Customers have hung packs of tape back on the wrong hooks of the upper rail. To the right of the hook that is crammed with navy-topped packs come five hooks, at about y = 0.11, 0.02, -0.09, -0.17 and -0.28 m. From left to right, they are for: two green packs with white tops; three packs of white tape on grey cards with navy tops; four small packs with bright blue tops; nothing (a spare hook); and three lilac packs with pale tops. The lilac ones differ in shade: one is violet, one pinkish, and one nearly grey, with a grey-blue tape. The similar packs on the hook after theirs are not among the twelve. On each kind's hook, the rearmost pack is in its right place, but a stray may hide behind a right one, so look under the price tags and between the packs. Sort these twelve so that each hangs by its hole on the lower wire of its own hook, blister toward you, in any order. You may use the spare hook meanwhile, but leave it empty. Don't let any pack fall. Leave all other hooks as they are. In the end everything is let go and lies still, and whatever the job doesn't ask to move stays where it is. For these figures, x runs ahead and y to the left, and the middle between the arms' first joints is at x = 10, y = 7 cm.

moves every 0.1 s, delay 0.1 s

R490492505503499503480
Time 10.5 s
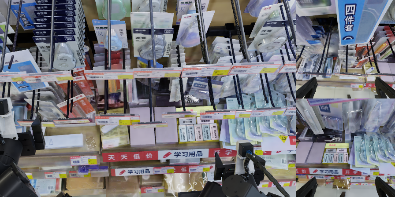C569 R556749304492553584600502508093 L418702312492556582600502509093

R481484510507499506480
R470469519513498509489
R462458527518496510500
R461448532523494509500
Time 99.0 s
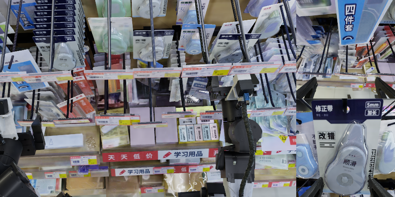C569 R544690349492472596600501509073 L418702312492556582600502509093

R501492500503500500460
R500493499503500500460
R500493497503500500479
R500493497503500500484
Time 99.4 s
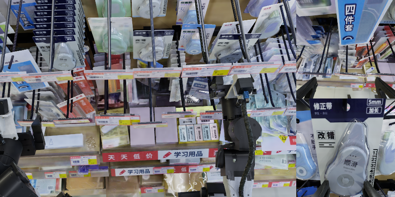C569 R544690350491472596600501509051 L418702312492556582600502509093

R500493497503501500484
R500493497503501500484
R501493497
R501493497
R501493497
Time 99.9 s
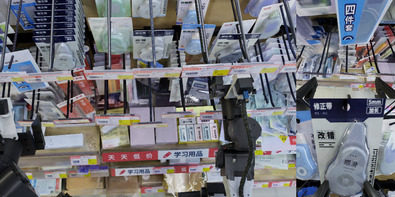C569 R544690350491472596600501509051 L418702312492556582600502509093

R501493497
R501493497
R501493497
R501493497
R501494498
R500495498
R500496498
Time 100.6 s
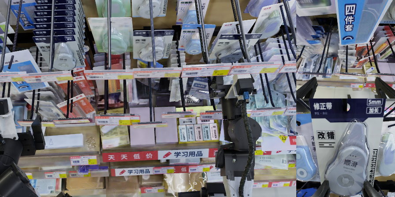C569 R544689350492470595600501509051 L418702312492556582600502509093

R500496498
R501496498
R501496498
R500496498
R500496498
R501496498
R501496498
R500496498
R500507488497499500490
R499517478493497501490
R499511468494497501490
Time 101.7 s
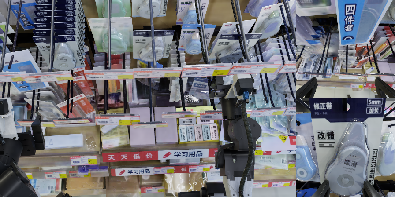C569 R544689349492471595600501509051 L418702312492556582600502509093

R498502461496497501490
R501500467496500501490
R504500472496502501490
R502504480497506500490
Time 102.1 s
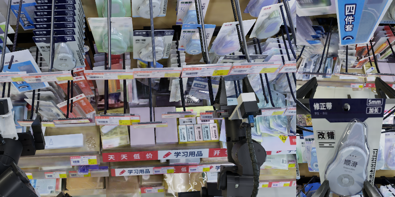C569 R545686335492469595600500508051 L418702312492556582600502509093

R499505482498510499490
R488508491498511499490
R486511499497513499490
R485511502497515501490
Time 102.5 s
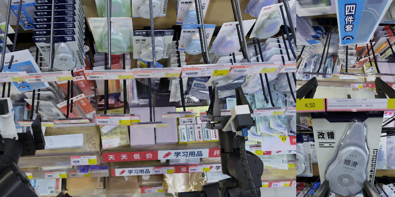C569 R537685328488467594599501513051 L418702312492556582600502509093

R485509503498517502490
R490506503498516502490
R489505502499513502490
R488503500499511502490
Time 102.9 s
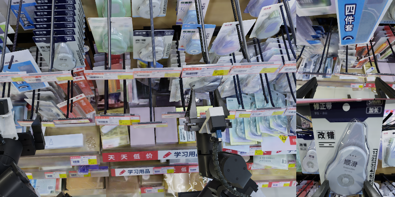C569 R527687329493469595600502508051 L418702312492556582600502509093

R479503498500506503490
R470505499499503501490
R469506500500502500490
R470504500
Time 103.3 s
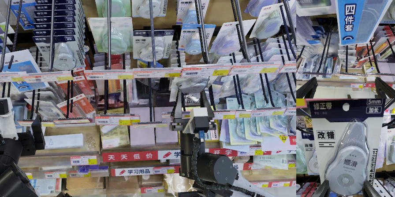C569 R519687328497469595600505505051 L418702312492556582600502509093

R471503499501500499490
R474502499
R479500499501499499490
R484498500
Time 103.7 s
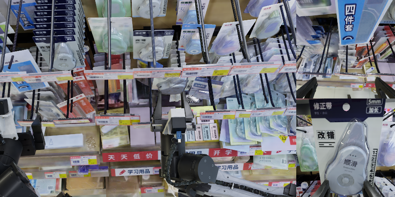C569 R508689328496470595600504505051 L418702312492556582600502509093

R486497501501498498490
R487496502501498498490
R489495501501497498490
R487497502501497497490
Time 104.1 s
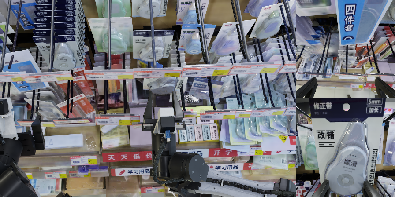C569 R503689329496470595600503505051 L418702312492556582600502509093

R485499502501497496490
R485500502501497496490
R487499503501497496490
R491498504501497496490
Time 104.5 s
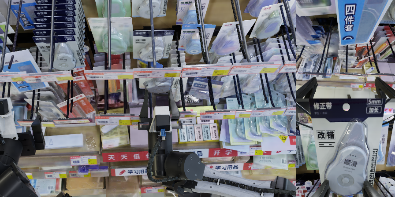C569 R501690329496471595600502505051 L418702312492556582600502509093

R493496503501497497490
R492498503501496497490
R492499502501496496490
R492499502502497496490
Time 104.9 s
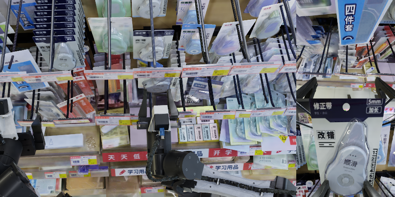C569 R500690330495471596600502506051 L418702312492556582600502509093

R493498501502497496490
R493497501502497497490
R493497501502497497490
R493497501502497497490
R494497501502497497490
R494497501502497497490
